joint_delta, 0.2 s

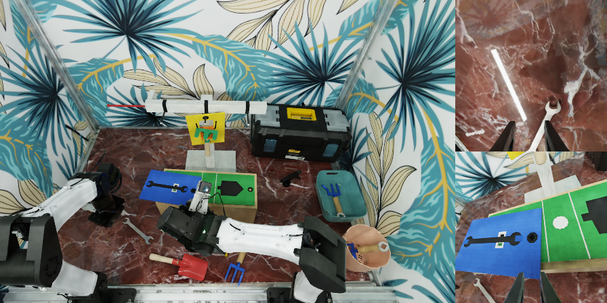R joints 72 93 66 -25 48 69, 246 30 183, 82 15 -55, -7 -93 -36, 18. L joints 0 86 53 -59 -7 -71, 235 321 66, -4 12 -99, 94 -32 -8, 33. Camera -108 -64 896, 62 -2 -78, 0 -100 2

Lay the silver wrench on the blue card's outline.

R535518449790622548506 L500499500501500500501
